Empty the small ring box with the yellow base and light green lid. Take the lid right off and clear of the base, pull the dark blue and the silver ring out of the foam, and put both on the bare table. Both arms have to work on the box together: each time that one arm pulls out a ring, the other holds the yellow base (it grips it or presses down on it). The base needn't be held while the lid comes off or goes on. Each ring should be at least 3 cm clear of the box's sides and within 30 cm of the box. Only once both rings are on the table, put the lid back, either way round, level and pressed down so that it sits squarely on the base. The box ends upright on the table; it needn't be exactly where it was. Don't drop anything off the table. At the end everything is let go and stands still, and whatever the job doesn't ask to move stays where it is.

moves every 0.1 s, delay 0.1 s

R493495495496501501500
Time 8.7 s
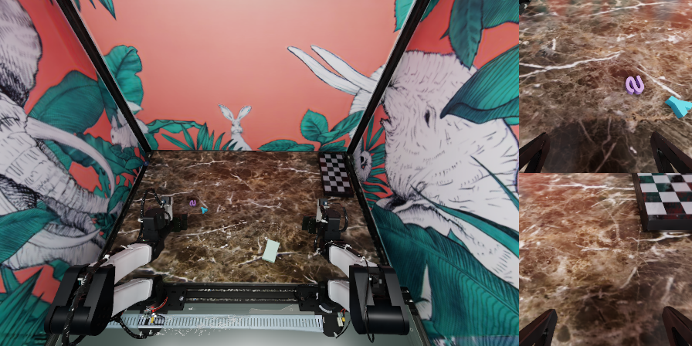C551 R565709362504561579600497497095 L411708364495557582600505503096

R485490489492502502500
R476484483487505503500
R473481478483508503500
R481490475481510502500
R484500468477512502500
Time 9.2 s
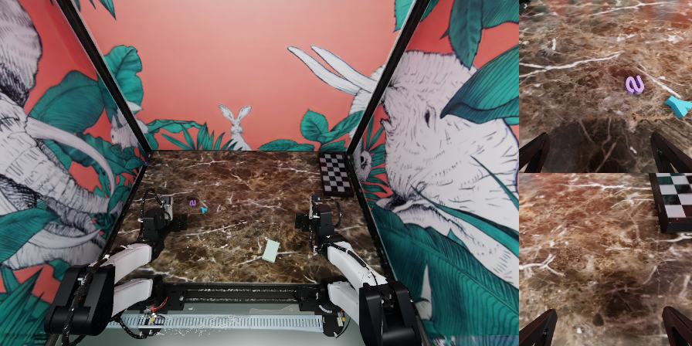C551 R552701358500570571600501498095 L411708364495557582600505503096

R484505463475513501500
R486504468478512501500
R484504468478512501500
R484505466477513500500
R487503470480512500500
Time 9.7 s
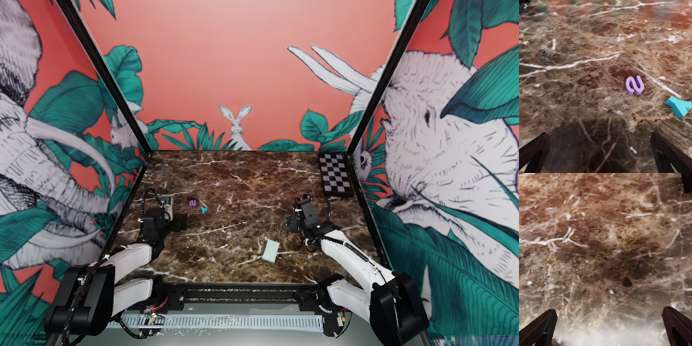C551 R542701349502585553600504491095 L411708364495557582600505503096

R484503470480512500500
R482504468479513500500
R484504472482511500500
R481505469481510501500
R480505467479511501500
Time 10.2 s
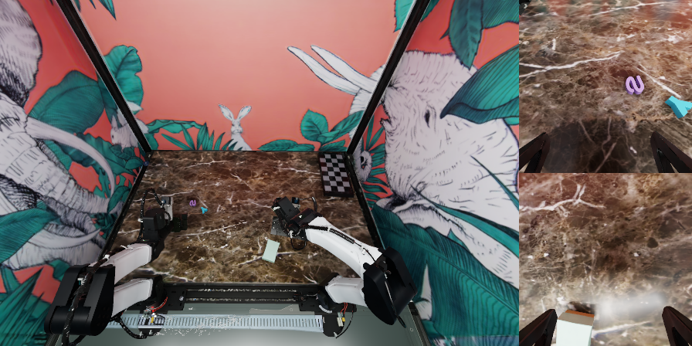C551 R531702341502594535598504482095 L411708364495557582600505503096

R481504471481509501500
R481504472481508501500
R486504473483508500500
R486504475484507500500
R489503477486506499500
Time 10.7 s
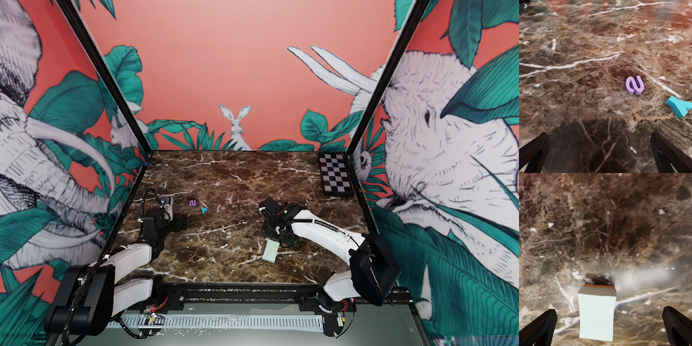C551 R521704334500599516597504475095 L411708364495557582600505503096

R493501481488505499500
R495500483490505498500
R497500485491504498500
R498501486491503497500
R499501487491503497500
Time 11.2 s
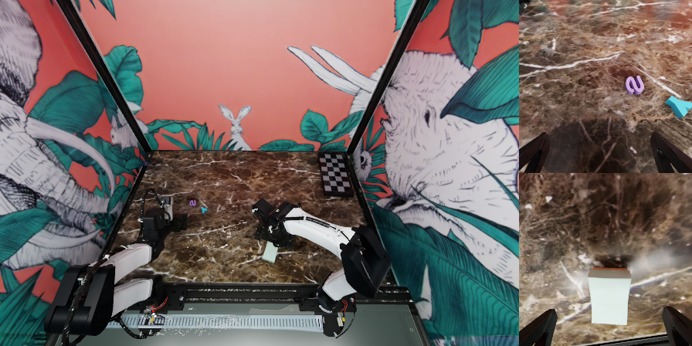C551 R517705330498600506595504470095 L411708364495557582600505503096

R498500487492502497500
R499500487492502497500
R501499488494502497500
R504499490495502497500
R505498491496501496500
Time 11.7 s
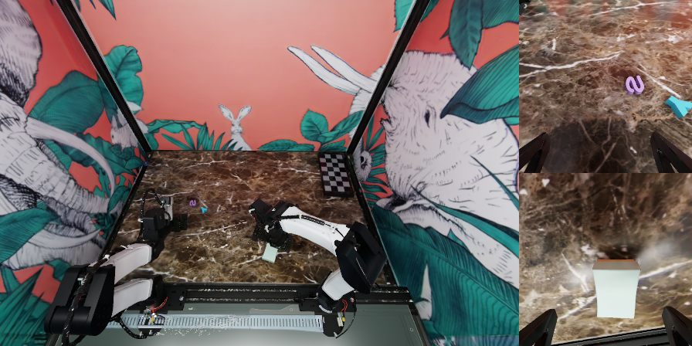C551 R514706328497600502595504469095 L411708364495557582600505503096

R506498492496501496500
R506498493496501496500
R507498493496501496500
R507498493496501496500
R507498493497501496500
R507499494497501496500
R507499494497501496500
R507499494497500496500
R507498494497500496500
R507498494497500496500
R507498494497500496500
R507499494497500496500
R507499494497500496500
R506498495497500496500
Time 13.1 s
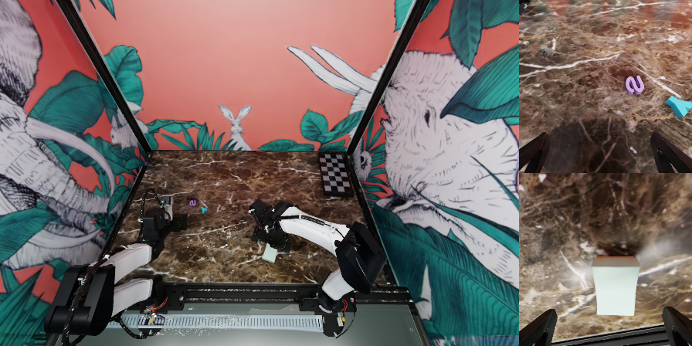C551 R514706328497600501595503468095 L411708364495557582600505503096

R505498495497500496500
R505499496498500497500
R505500496498500497500
R505500495498500497500
R505500495498500497500
R505500495498500497500
R505500495498500497500
R505500495498500497500
R505500496498501497500
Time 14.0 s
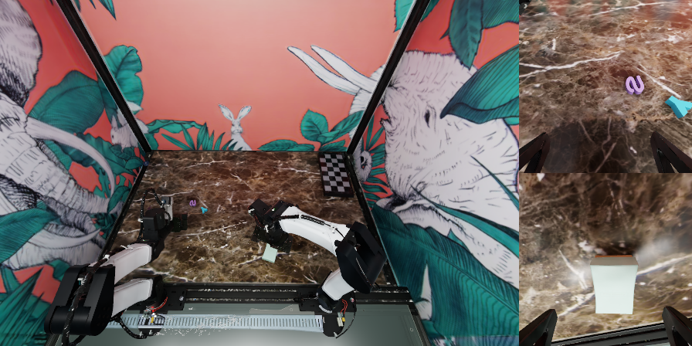C551 R515705327498600500595502468095 L411708364495557582600505503096

R504500497498501497500
R502500499
hold
hold
hold
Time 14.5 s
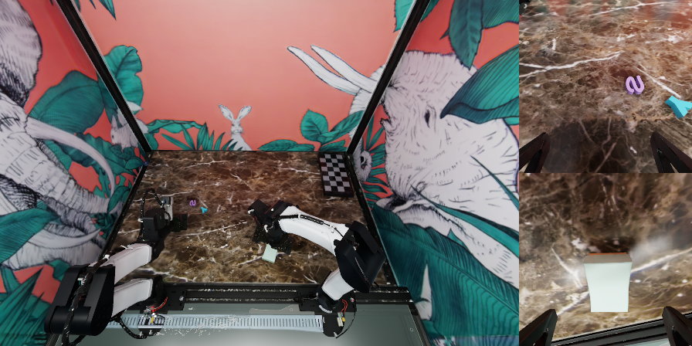C551 R515705326500600498595499468095 L411708364495557582600505503096

hold
R500508499500499500481
R500515498500497500481
R499517498501497500490
R500520498
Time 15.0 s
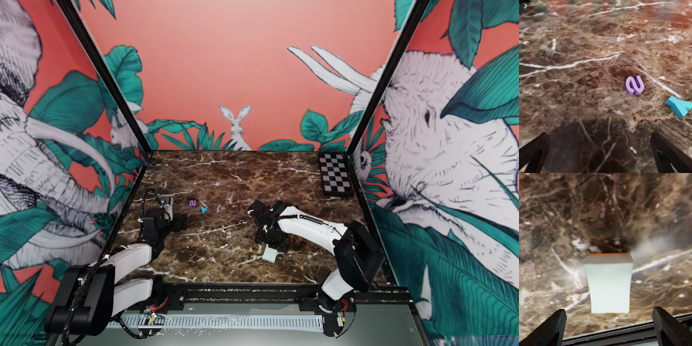C551 R515707326501600498595499468077 L411708364495557582600505503096

R500518500
R500515501
R500513502
R500513502
R501514501
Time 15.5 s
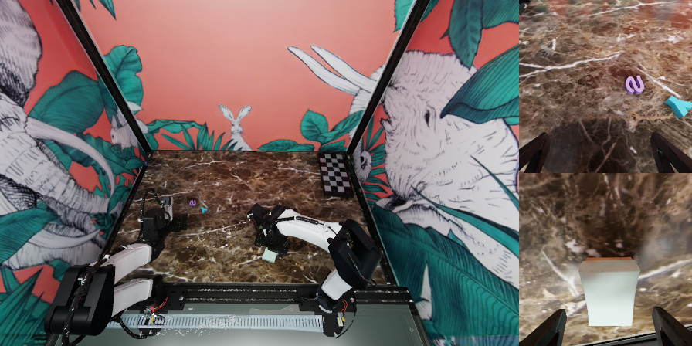C551 R515711326500600498595499469077 L411708364495557582600505503096

R502515500
R502515500
R502511500
R502508500
R502506500
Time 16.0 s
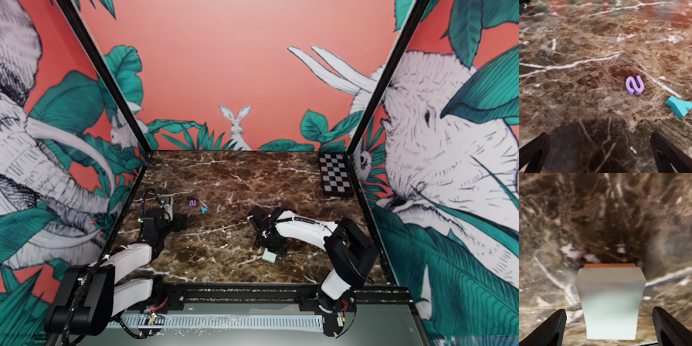C551 R515714326500600498595499469077 L411708364495557582600505503096

R502506500
R503506499
R503506499
R503506499
R503506499
R503506499
R504506499
R503505499
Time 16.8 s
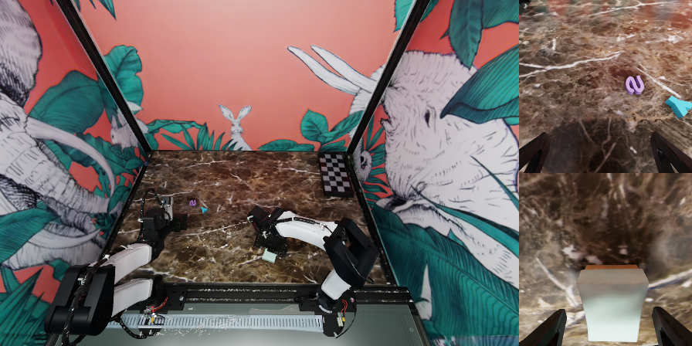C551 R515715326500600498595499469077 L411708364495557582600505503096

R502502500
hold
hold
hold
hold
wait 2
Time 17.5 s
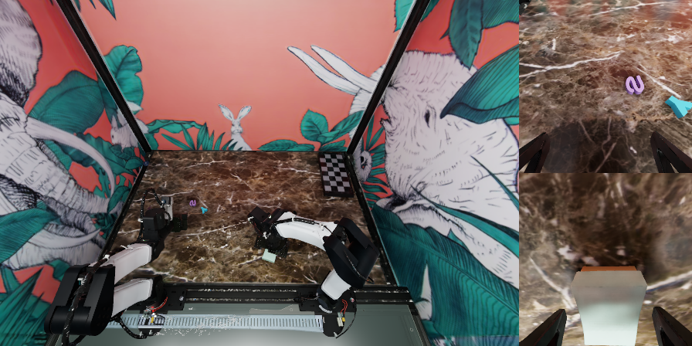C551 R515716326500600498595499470077 L411708364495557582600505503096

hold
hold
hold
R500500500500500500495 L500500500500500500495
R500500500500500500495 L500500500500500500495
R500500501500500500492 L500500500500500500492
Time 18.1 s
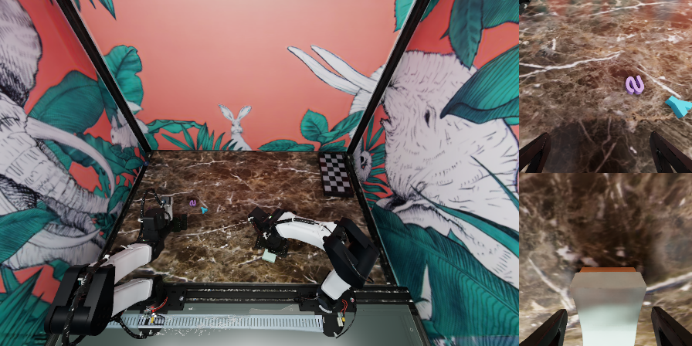C551 R515716326501600499595499470073 L411708364495557582600505503092

R500500501500500500492 L500500500500500500492
R500500500500500500492 L500500500500500500492
R500500500500501500492 L500500500500500500492
R500500500500501500492 L500500500500500500493
R500500500500501500492
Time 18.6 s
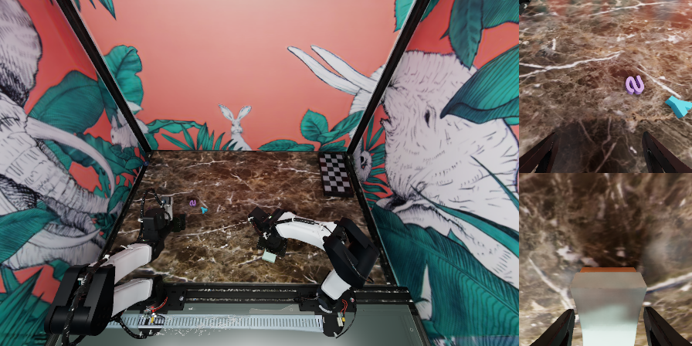C551 R515716326501600499596499471058 L411708364495557582600505503078

R500500500500501500492
R500500500500501500492
R500500500499501500492
R500500500499500500492
R500500500500500500495
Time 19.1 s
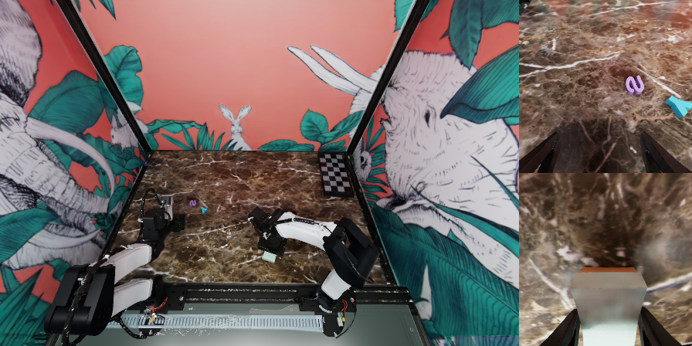C551 R515716326501600499596499471050 L411708364495557582600505503077

R500500500499500500495
R500493500499500500506 L511498495501501500500
R500486500 L522497491501502500500
R499477500 L533495485502503499500
R499470501 L534496481501501499500
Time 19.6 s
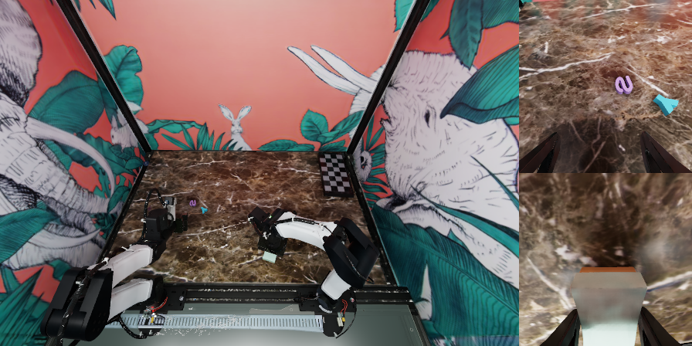C551 R516715325502600498596498471050 L419706363500555583600505497077

R499465501 L532498479500499499500
R500472499 L516502484499497499500
R513478497 L514503483499496499500
R526483496 L516502482500495500500
R535483495 L529500478501499499500
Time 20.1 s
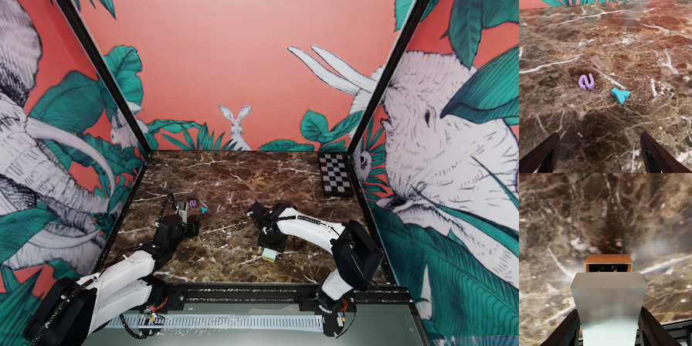C551 R518706326500600499595499470050 L435704355507554584599503489077

R529488494 L517500484500497500500
R531494492 L512498485501495499500
R536499492 L516495483502495499500
R545500492 L527492479503497499500
R532497494 L517491487503496498500
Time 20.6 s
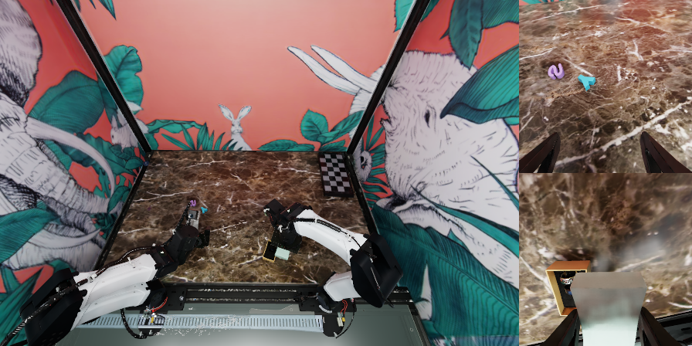C551 R531705325501600498595499468050 L447705347512554583599503483077

R519506495500496501500 L514492488504494499500
R512518496500496501500 L515494485504494499500
R512527497500497501500 L526494478504498499500
R506518502502498502500 L516493486504496498500
R499510507504498503500 L514493488504495498500
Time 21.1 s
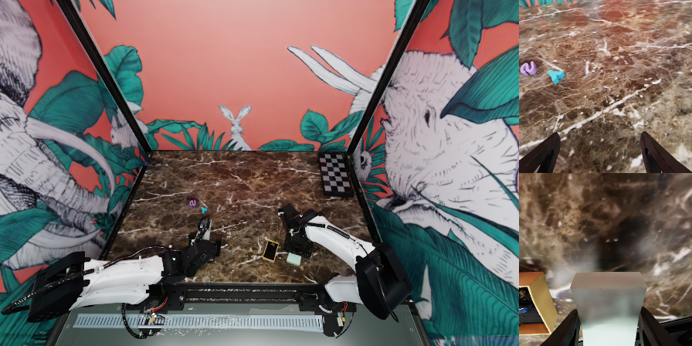C551 R540713321503600495595495469050 L458704339517552584598503479077

R495508508504498503500 L518495486504495499500
R496510506503499503500 L528495480504498499500
R498508504 L518495487504497499500
R498506504 L516495488504496498500
R497505504 L519497487505496499500
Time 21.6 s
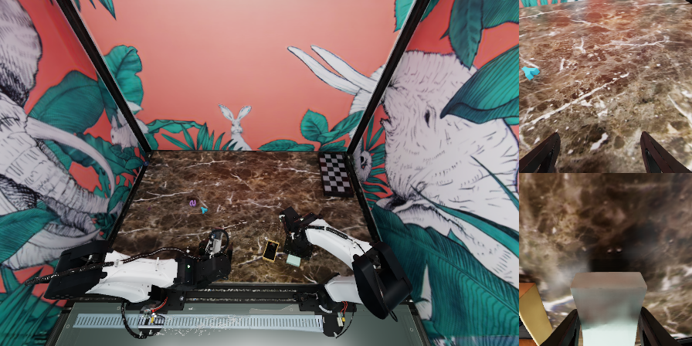C551 R539716323501600498596498471050 L468703332519550585598501478077

R498506503 L529498482505499499500
R499505502 L520498488505498499500
R499503502 L518497489505498499500
R499502502 L521498487505498499500
R499502501 L530499482505500500500
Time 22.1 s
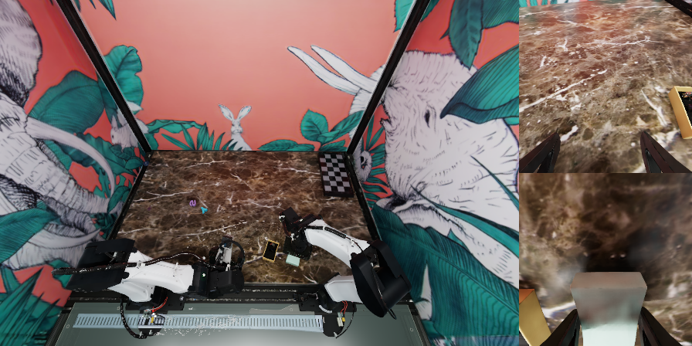C551 R539717323501600499596499471050 L481705325522548585597500474077

L520499488504499500500
L519500489505498500500
L521501488505498501500
L530503482505499502500
L520501488505499501500
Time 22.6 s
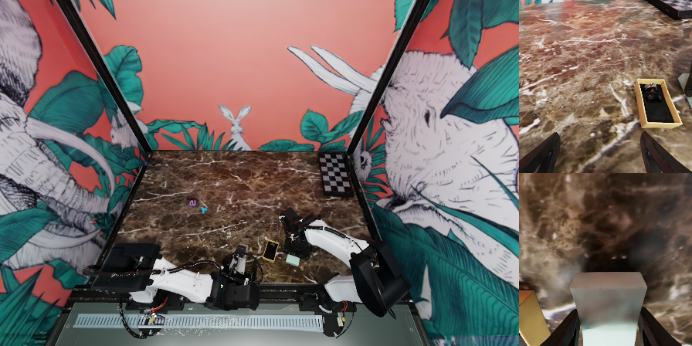C551 R539718323500600499596499471050 L495706317526547585596498472077

L518502494505499502500
L516504498505498502500
L522506498505499502500
L520505498505499502500
L514503498505499502500
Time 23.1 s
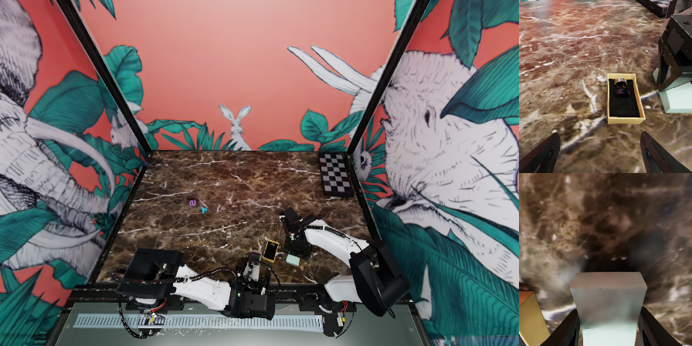C551 R539718323500600499596499471050 L504709314526546585596498471077

L512502501505499502500
L509502502505499502500
L507502504505499503500
L506502505504499503500
L505501506504499503500
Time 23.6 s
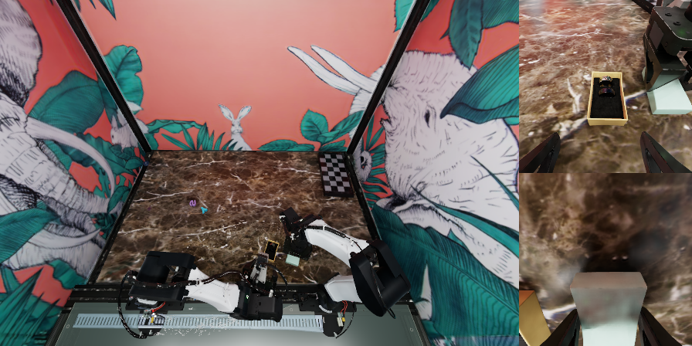C551 R538718323500600499596500471050 L510711314527545585596497471077

L505502506504499503500
L505503506504499503500
L502503506504499504500
L500501506504499504500
L498500506504499504500
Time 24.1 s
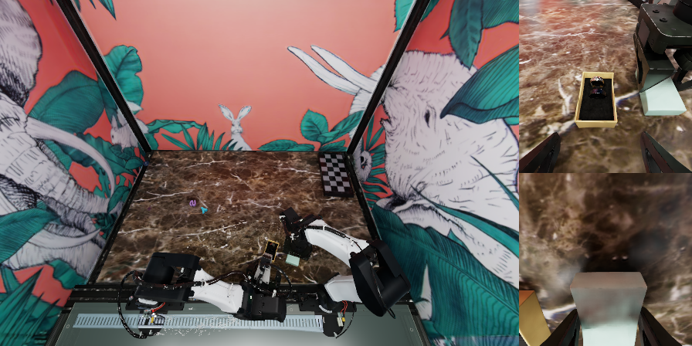C551 R538718323500600499596500471050 L512711314528545585595497470077

L497500505504499503500
L497500505504499503500
L496501505504498503500
L495501506504498504500
L495501506504498504500
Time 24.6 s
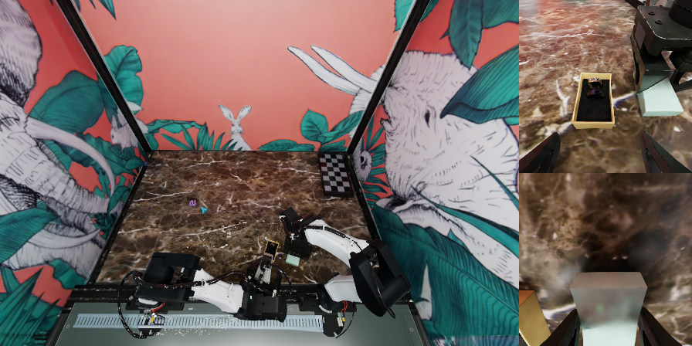C551 R538718323500600499596500471050 L513711314529544585595497470077

L495501506504498504500
L495501506504498504500
L495501506504498504500
L495501506504498504500
L495501505503498504500
L496500503502499503500
L498499502
hold
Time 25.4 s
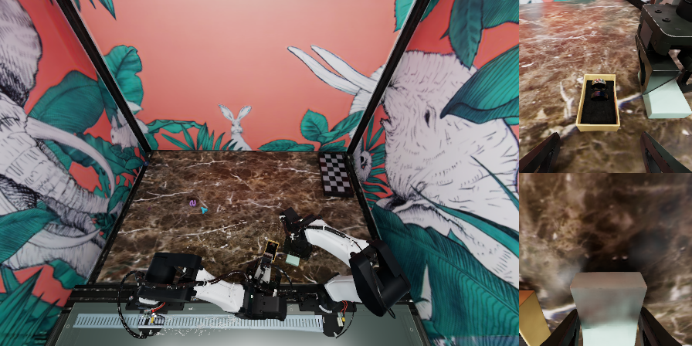C551 R538718323500600499596500471050 L512712315526543586596499471077

hold
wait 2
R500500500500500500514
R500500500500500500511
R500500500500500500507
hold
